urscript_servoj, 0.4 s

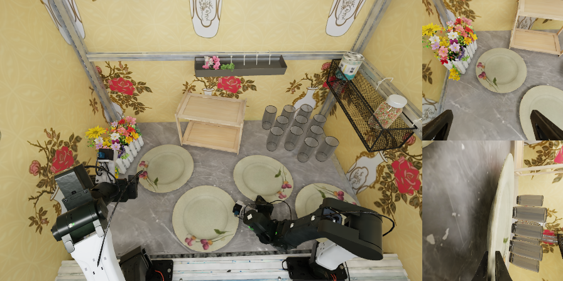R joints 63 91 17 28 58 -43, 249 -138 42, 92 -6 -39, 38 -13 92, 7. L joints 29 46 73 -70 25 20, 203 336 320, 79 -3 -61, -4 -100 1, 89. Camera -125 61 887, 64 0 -77, -2 -100 -1
servoj([1.0997, 1.5813, 0.3005, 0.4837, 1.0077, -0.7516]) # right
rq_move(235) # right
servoj([0.5068, 0.8004, 1.2800, -1.2195, 0.4374, 0.3457]) # left
rq_move(3) # left

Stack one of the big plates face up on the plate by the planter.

servoj([1.1513, 1.2787, 0.3486, 0.2864, 1.1279, -0.9182]) # right
rq_move(255) # right
rq_move(1) # left
